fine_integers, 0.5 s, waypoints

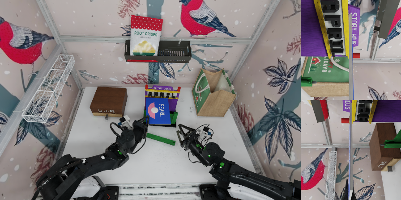R 238 -97 236, 84 55 -2, -1 -2 -100, 59. L 307 63 234, 87 -48 -2, 2 -1 100, 4. Camera -128 72 919, 63 -3 -78, -2 -100 2
23829,-9722,23593,-14537,7784,-7718,5895,30676,6311,23439,14225,8404,8219,392

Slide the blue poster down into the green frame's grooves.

28354,-6936,24376,-14348,7666,-7809,5950,30667,6320,23483,14213,8401,8220,0
